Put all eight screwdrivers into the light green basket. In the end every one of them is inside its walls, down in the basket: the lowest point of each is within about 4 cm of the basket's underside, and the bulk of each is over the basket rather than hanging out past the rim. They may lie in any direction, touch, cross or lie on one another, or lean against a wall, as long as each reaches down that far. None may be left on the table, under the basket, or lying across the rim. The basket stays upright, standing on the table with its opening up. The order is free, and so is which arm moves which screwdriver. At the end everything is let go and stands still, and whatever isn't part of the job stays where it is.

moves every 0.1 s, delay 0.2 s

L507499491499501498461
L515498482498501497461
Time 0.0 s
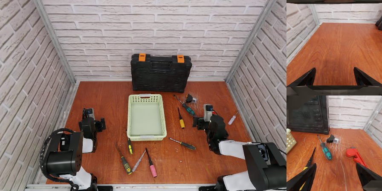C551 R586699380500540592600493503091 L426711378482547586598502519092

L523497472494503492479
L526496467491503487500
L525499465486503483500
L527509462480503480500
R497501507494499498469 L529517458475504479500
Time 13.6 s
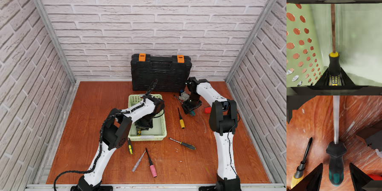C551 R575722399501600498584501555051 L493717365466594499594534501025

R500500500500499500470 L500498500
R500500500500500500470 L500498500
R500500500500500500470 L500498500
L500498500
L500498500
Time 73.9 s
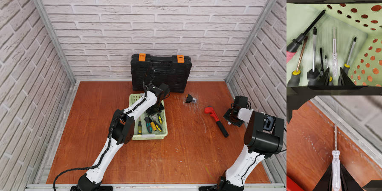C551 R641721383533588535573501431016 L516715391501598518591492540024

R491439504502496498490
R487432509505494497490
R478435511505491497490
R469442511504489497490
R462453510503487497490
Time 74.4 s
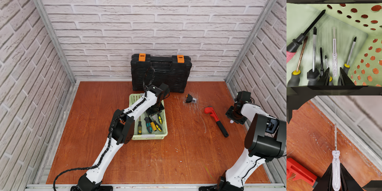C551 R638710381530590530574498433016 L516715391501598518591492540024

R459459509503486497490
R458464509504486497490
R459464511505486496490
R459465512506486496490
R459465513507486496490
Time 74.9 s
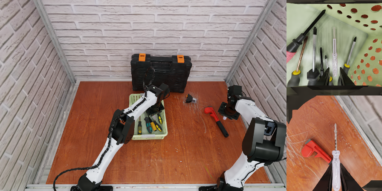C551 R622703382524592530584496446016 L516715391501598518591492540024

R459465513507486496490
R459465513507486496490
R459464514508486497490 L500488499
R459465513508486497490 L500476498501500499500
R459466513508486497490 L498465495502499498506
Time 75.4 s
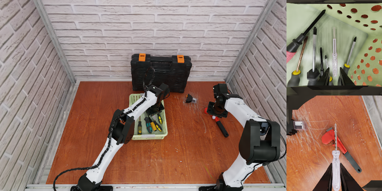C551 R604701383519593531593493464016 L516715391501598518591492540024

R458466513507486497490 L494463490501499499506
R457467513507486498490 L489461486500498499500
R457470513507486498490 L486459485501497499500
R457475511505486498490 L481463482502495498500
R457479510504486497490 L475469479502494499500
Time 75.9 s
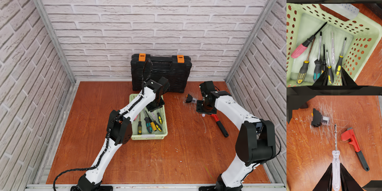C551 R586696385514593535598492482016 L516700390505597523590486540030

R456480511503486498490 L469481478503494499500
R456479510504486498490 L468488483505494498500
R456479511504486498490 L463498487505493498500
R455479510504486498490 L461502492507492498500
R455479510504486498490 L461506493507492499500
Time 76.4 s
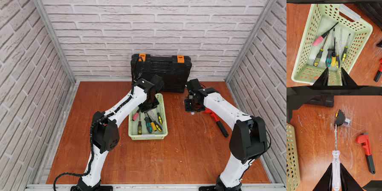C551 R567694387509593536599490502016 L504686378507596526588482544030

R455479509504486498490 L462507492507492499500
R455479508504486499490 L462507491507493499500
R455479508504486499490 L461507491506493500500
R454480507503486499490 L460507490506493501500
R454480507503485499490 L461507490505493501500
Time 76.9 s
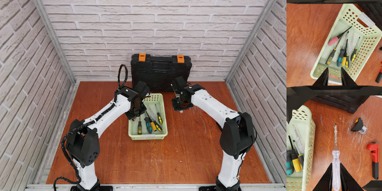C551 R551692388505593536598488518016 L489686371507595532584477550030

R454481506503485499490 L459509488504494502500
R454482505503485499490 L459510488503494502500
R454487504503485499490 L458510487502494503500
R454492504502485499490 L459510486502495503500
R458503503502485499490 L459511485501495504500
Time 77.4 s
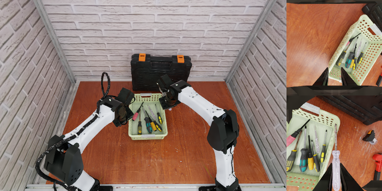C551 R533691391501593536592486536016 L474686363505592538579473556030

R462510503502486500490 L458511483500496504500
R470516502502488501490 L459511483499496504500
R472517505504490503490 L458512482498496504500
R477517507505492504490 L461512481497497503500
R480517506505494504490 L463513480496498503500
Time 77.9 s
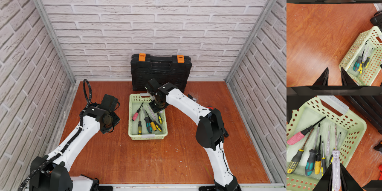C551 R521699390500595532585483550016 L457686356500591541574472561030

R482509507505495505490 L476513485495500502500
R483506507506496505490 L480514486494501502500
R484503507506497505490 L482514487494501502500
R485501506506497505490 L483515487494501502500
R485499506505497505490 L485513487494501501500
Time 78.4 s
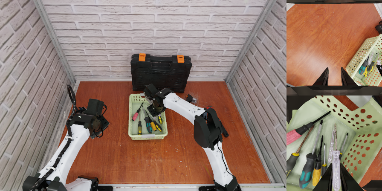C551 R519708390499595532583483554016 L445686351496591542571473565030

R486499506505498505490 L487513489494502501500
R486498505505498505490 L488513490494502500500
R487499504504498504490 L491513491494502500500
R487498504504498504490 L492513492495502500500
R487497505505498504490 L493513492495502500500
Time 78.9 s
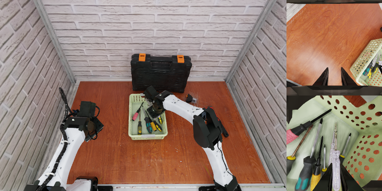C551 R519712390499595533582483554016 L439687348495591541570474566030

R487498504504498504490 L492513492495501500500
R488498504504498504490 L492512492495501500500
R487495504504498504490 L495511494495501500500
R488494504504498504490 L497512495495501500500
R488492504504498504490 L499512496495502500500
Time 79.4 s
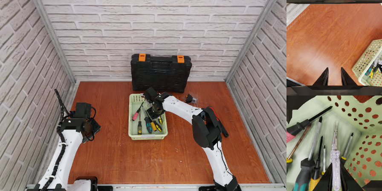C551 R519714391498594533582483554016 L436687346496592540571475566030

R488493503504498504490 L499511496495501500500
R488493503504498504490 L499511496495501500500
R488492503504498503490 L499511497496500500500
R490492502503498503490 L499511497496500500500
R492492502502498502490 L499509499497500500500
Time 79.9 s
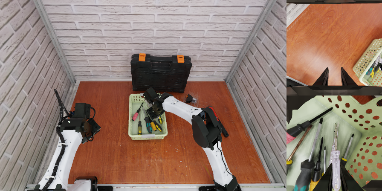C551 R518715391497594534583483554016 L436688346496592539571475566030

R496493503 L499504500
R498493503
R499493503
R499493503
R499493503
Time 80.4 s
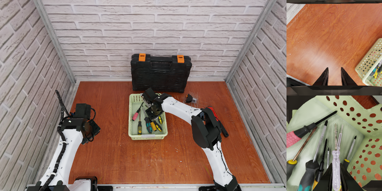C551 R516714391496594535582483555016 L436690345496593536571478566030

R499493503
R499494502
R500496501
R501497500
R501498500
R501498500
R501498500
R501498500
R501498500
R501498500
R501498500
hold
R501498500500500501514
R500498500500500501513
R500499500500500500511
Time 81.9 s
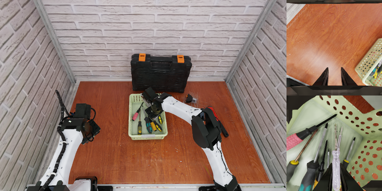C551 R515713391495593536582483555017 L436690345496593536571478566030

hold
R501502499
R501502500
R501492497
R502481494
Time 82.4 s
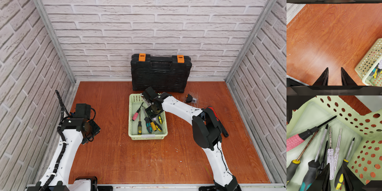C551 R515712391494593536582484555028 L436690345496593536571478566030

R503469491500501500500
R505460488501502500500
R507460485501503500500
R509465482500504499500
R512474481499504498500
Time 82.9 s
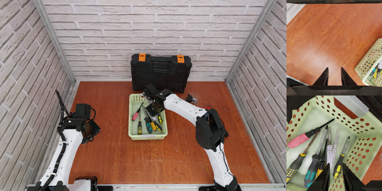C551 R516701389493593537582484555028 L436690345496593536571478566030

R513480481498505498500
R513485483498504498500
R513488483499504498500
R513493484499503497500
R513497484498503497500
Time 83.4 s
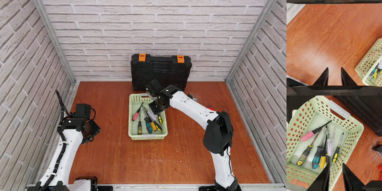C551 R520690385493592538584485552028 L436690345496593536571478566030

R509503488498502496500
R506508491497502496500
R504511493498502496500
R503511494498502497500
R502510495498501497500
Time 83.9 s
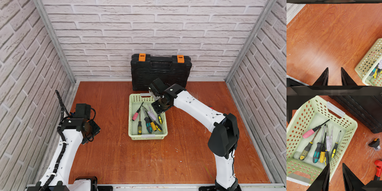C551 R523686382494592538585485551028 L436690345496593536571478566030

R502510495498501497500
R501508496
R501507497
R501505499
R501504500
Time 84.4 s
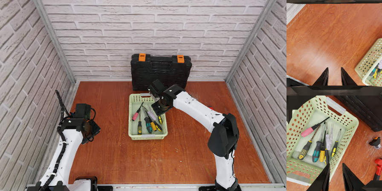C551 R523688380496593537585484550028 L436690345496593536571478566030

R501504501
R501504500
R500504500
R500504500
R500503501
R500503501
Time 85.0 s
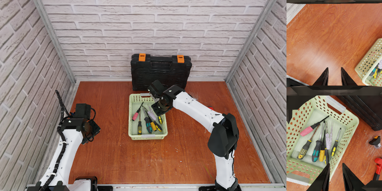C551 R523688380497593537585483550028 L436690345496593536571478566030

R500503501
R500503501
R500502501
hold
hold
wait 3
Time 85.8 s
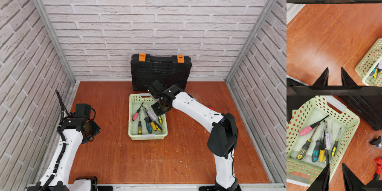C551 R523689380497593536585483550028 L436690345496593536571478566030

hold
hold
hold
hold
hold
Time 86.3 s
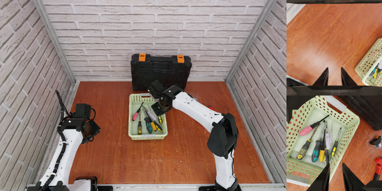C551 R523689380497593536585483550028 L436690345496593536571478566030

hold
hold
hold
hold
hold
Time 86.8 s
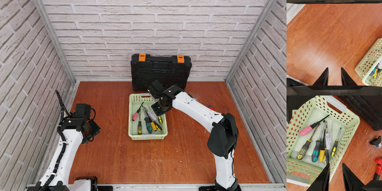C551 R523689380497593536585483550028 L436690345496593536571478566030

done
